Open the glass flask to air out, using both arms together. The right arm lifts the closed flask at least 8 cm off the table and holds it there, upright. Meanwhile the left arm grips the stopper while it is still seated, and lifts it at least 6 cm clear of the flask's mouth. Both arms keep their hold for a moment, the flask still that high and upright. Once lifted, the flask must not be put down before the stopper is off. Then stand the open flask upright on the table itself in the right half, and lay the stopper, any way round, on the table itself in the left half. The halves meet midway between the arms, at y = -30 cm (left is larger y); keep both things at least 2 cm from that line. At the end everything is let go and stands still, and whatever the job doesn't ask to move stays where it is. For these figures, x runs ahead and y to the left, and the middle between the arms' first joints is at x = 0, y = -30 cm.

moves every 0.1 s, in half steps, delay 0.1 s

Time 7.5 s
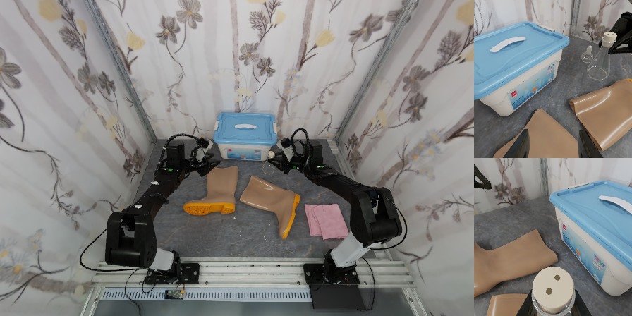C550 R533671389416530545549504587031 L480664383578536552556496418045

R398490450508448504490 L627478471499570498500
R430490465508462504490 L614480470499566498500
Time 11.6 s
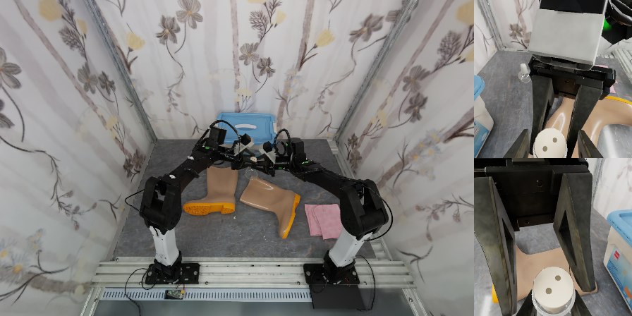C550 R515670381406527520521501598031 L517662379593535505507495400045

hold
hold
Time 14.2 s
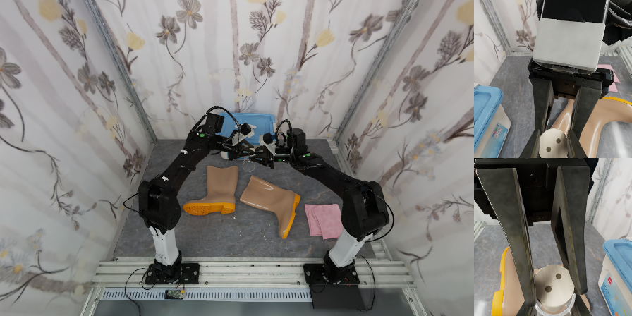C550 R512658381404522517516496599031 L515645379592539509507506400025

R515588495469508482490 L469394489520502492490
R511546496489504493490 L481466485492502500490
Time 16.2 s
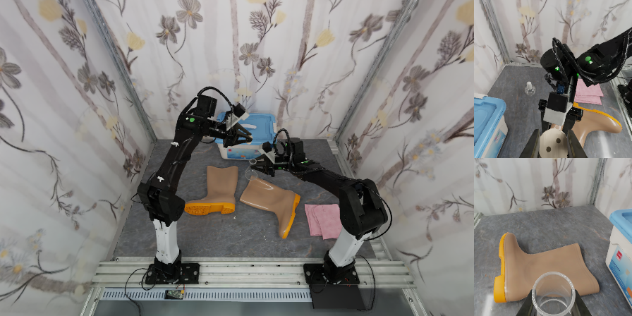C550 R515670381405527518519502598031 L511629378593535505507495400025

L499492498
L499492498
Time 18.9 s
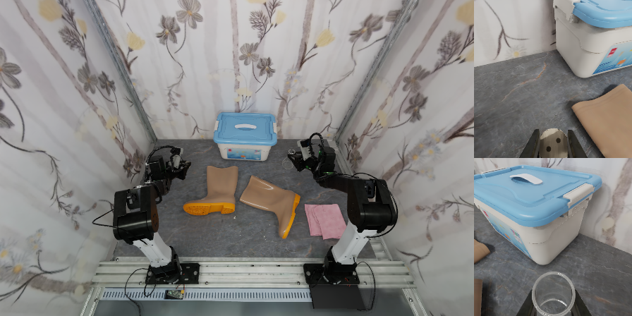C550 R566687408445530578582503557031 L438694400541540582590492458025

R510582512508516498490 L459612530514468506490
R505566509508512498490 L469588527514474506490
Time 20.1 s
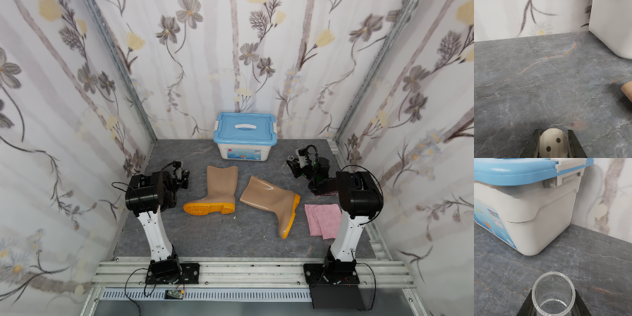C550 R567701410450526583586500552031 L432717404526535590596496473025

R499518498 L500514500
R502508499
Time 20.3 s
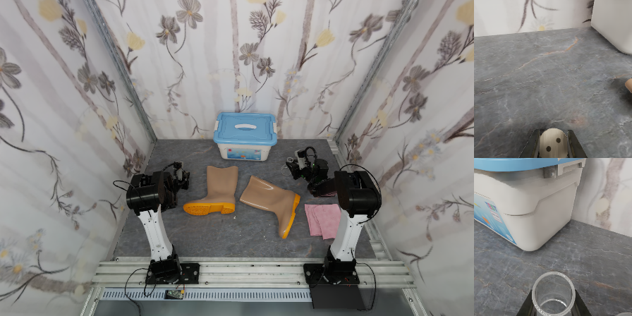C550 R567703409451527583586500551031 L432718404525536590597496474025

R501508497
R501508497
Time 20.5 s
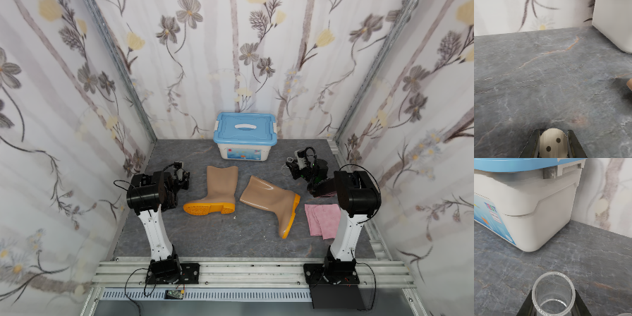C550 R567703409451526583586500551031 L432719404524536590597497475025

R501508497
R501508497
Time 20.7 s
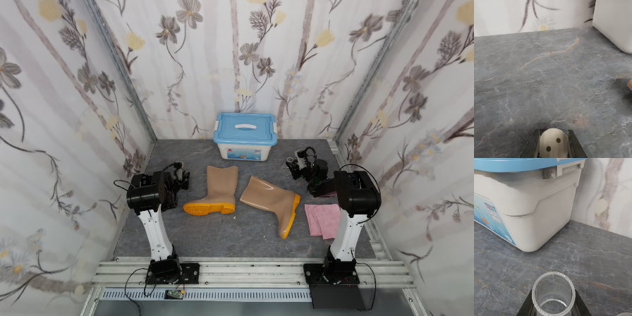C550 R567703409451526583586500551031 L432719404524536590597497475025

R501508497
R501508497
R501508497
R501508497
R501508497
R501508497498500501540 L502500499500502500540
R499508498498500501540 L502500499500502500540
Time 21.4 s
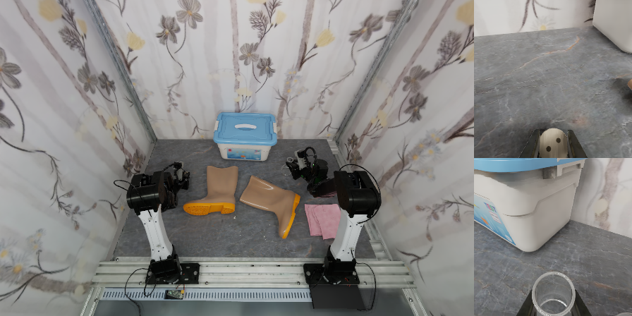C550 R567703409451527583586500551038 L432719404524536590597497475029

R500504500498500501530 L502500499500502500532
R501492502502500499506
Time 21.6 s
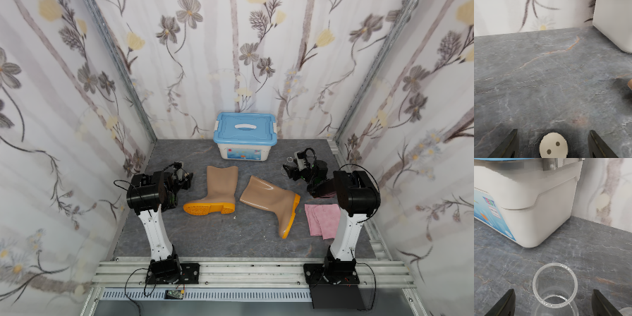C550 R567705409451528583586501551070 L432719404524536590597497475064

R499486504
R499484504
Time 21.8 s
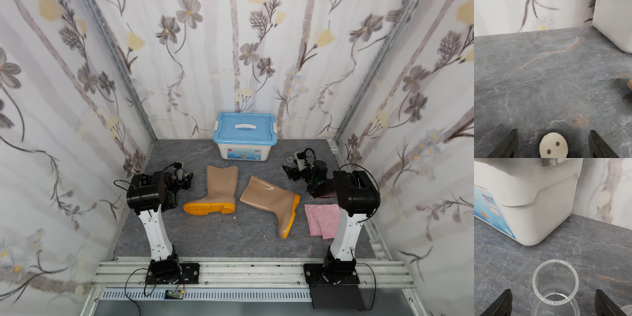C550 R567706408451529582586502551074 L432719404524536590597497475064

R499484504
R499486504
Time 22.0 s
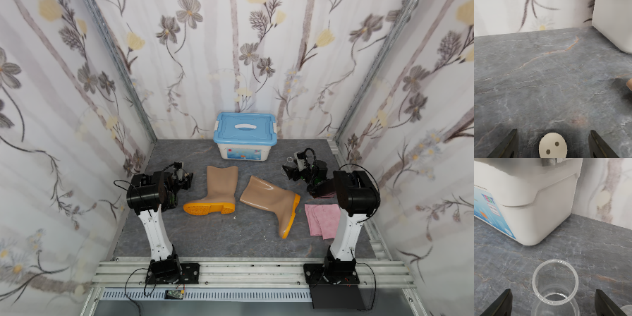C550 R567706408451529582586501550074 L432719404525536590597497475064

R503480497 L499488498
R509476489 L496478495
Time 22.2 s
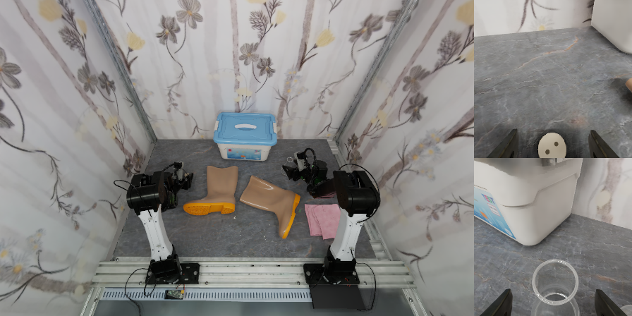C550 R567706408451529582586501550074 L432719404525536590597497474064

R521464466 L493446479
R531454444 L491412465
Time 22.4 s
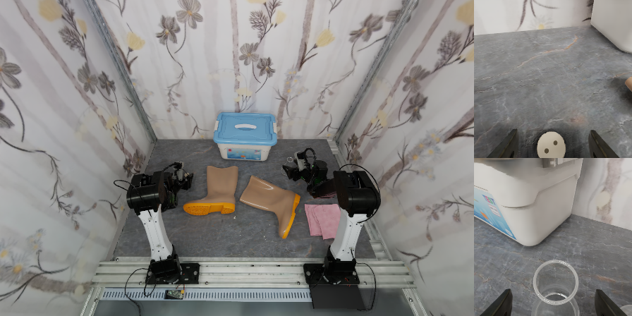C550 R567705408451529583586501550074 L432719404526537589596496474064

R542448432 L486386450
R539448429 L478386442
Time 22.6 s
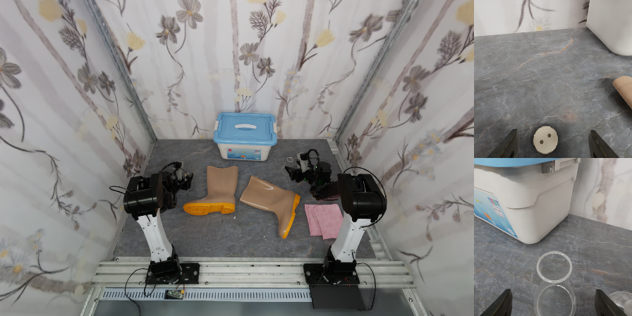C550 R571701403453528584587501549074 L433712401526536589596496473064

R524464442502492499500 L479428446
R511480455500492500500 L488464454494500500500
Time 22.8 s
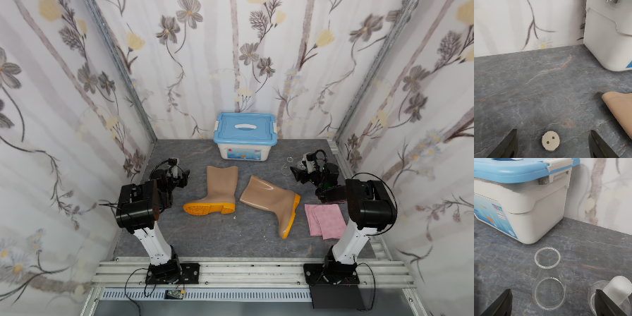C550 R575696399454527585588501547074 L430701397525532591597498474064

R499496471498492501500 L495494470490500501500
R495504478496492499500 L497506478492500500500
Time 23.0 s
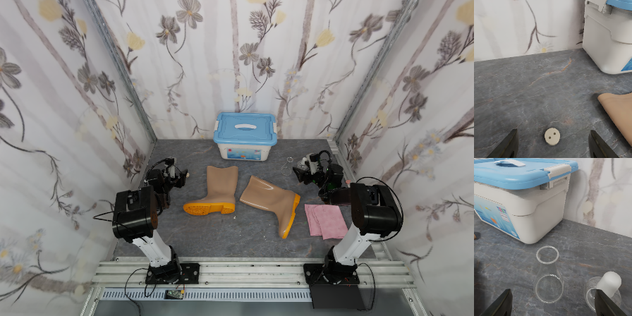C550 R576694396454526585588500548074 L430698395526533591596497474064

R495502485497492499500 L496500487
R497496490500494500500 L495494491
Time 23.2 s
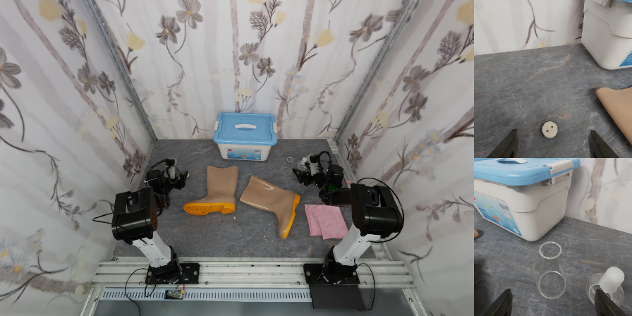C550 R576695395453528584587502549074 L430700394526535590596496474064

R498494492 L494490494
R498492492 L492488494
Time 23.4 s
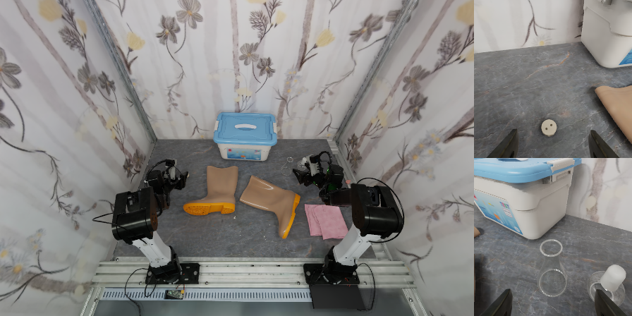C550 R576696395452528583587502549074 L430700393526536590596496474064

R498492492 L494488494
R498496494 L495490497
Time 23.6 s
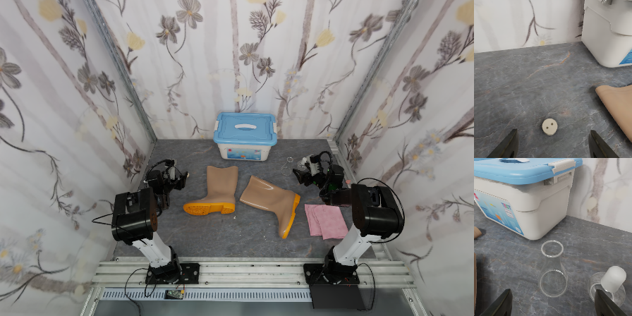C550 R576695395452528583587502550074 L430700393526536590596496474064

R497500497 L499494498
R499504498
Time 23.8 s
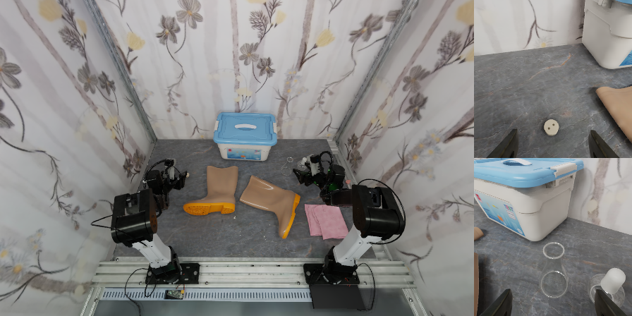C550 R576694394451527583586501551074 L429699393525535590597497474064

R500504500
hold
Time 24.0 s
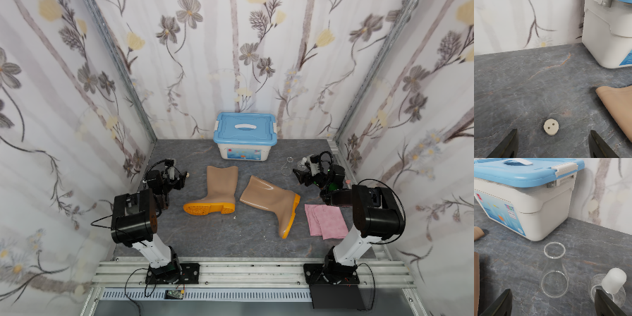C550 R576694394451527583586501551074 L429699393525536590597497474064

hold
hold
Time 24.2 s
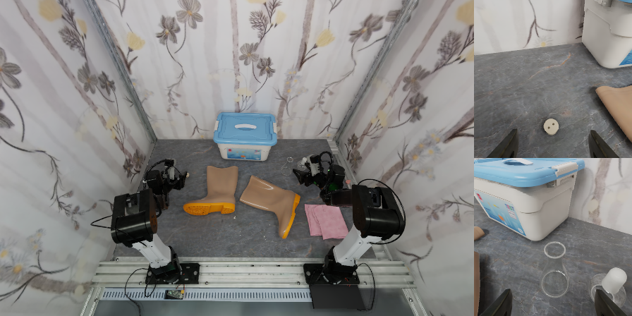C550 R576694394451527583586501551074 L429699393525536590597497474064

hold
hold
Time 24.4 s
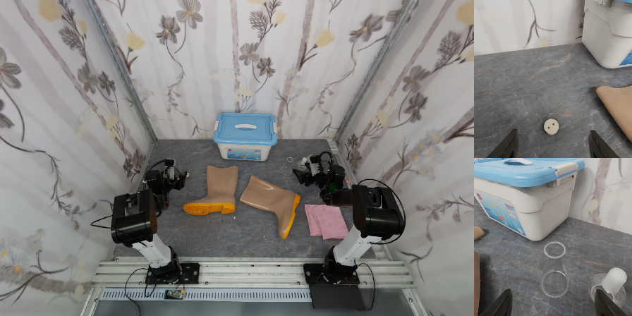C550 R576694394451527583586501551074 L429699393525536590597497474064

hold
hold
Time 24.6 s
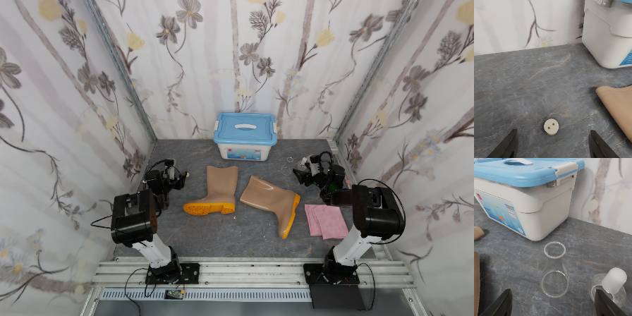C550 R576694394451527583586501551074 L429699393525536590597497474064

hold
hold
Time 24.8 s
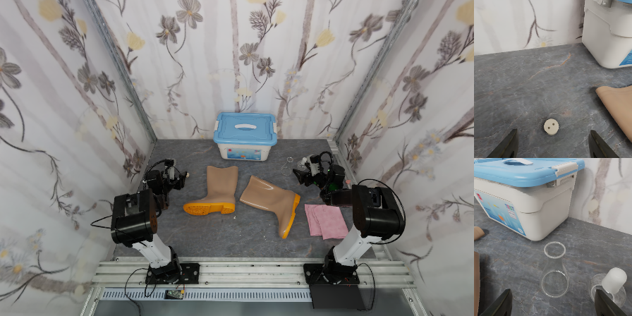C550 R576694394451527583586501551074 L429699393525536590597497474064

hold
hold
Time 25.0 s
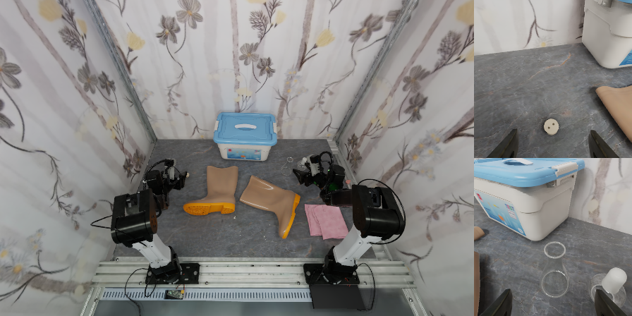C550 R576694394451527583586501551074 L429699393525536590597497474064

hold
hold
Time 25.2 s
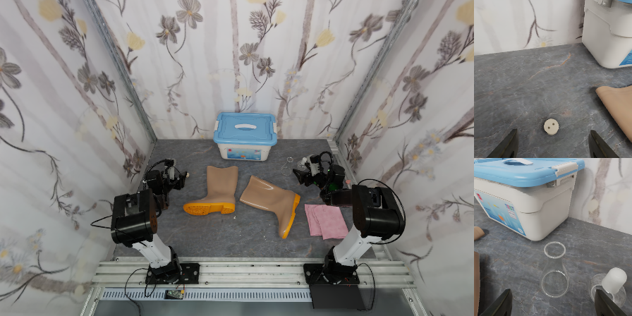C550 R576694394451527583586501551074 L429699393525536590597497474064

done
